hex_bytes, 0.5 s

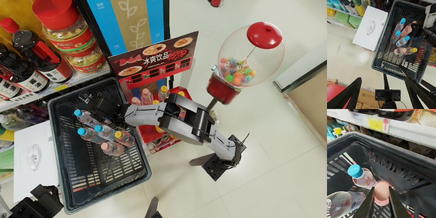R -312 636 264, -73 53 44, 52 0 86, 28. L -298 406 -81, -30 90 32, 73 0 68, 92. Camera 830, 0 93 36, 100 0 0

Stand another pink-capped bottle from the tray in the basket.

9747B17228448B27F9768800800800800800800000
